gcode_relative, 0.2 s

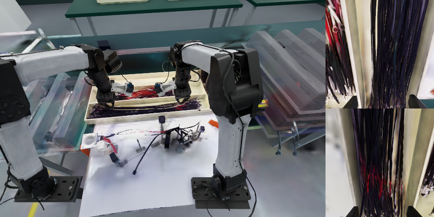R 369 -186 94, -2 -1 -100, 99 11 -2, 56. L 347 133 94, 0 1 -100, -99 -12 0, 60. Camera -65 -108 607, 59 0 -81, 0 -100 0

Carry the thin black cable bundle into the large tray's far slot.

T1 G91 G1 X-0.1 Y-0.1 Z-12.7 A0.0 B0.0 C-0.1 S57.0
T2 G91 G1 X-1.4 Y-0.7 Z-13.6 A0.1 B0.1 C-0.1 S59.8
